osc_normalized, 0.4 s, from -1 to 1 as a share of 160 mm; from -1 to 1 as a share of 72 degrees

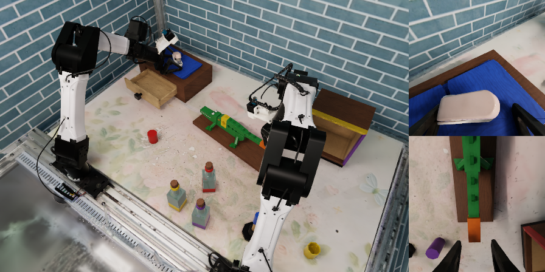R 390 -164 121, 2 17 -99, 99 -16 0, 39. L 546 329 111, 68 -54 -49, -62 -79 0, 90. Camera -164 -296 817, 51 35 -78, 57 -82 0

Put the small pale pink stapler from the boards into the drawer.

[0.000, 0.000, 0.000, 0.000, 0.000, 0.000, 0.15, 0.004, -0.004, -0.006, -0.001, 0.001, -0.002, -0.94]
